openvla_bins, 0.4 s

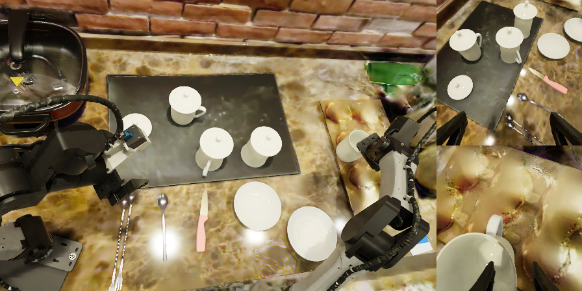R 487 22 954, 26 3 97, 52 84 -17, 43. L -179 39 619, 48 -4 88, 53 81 -25, 92. Camera 862, 20 -41 -89

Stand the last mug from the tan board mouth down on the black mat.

128 129 131 128 128 128 115 128 128 128 128 128 128 255
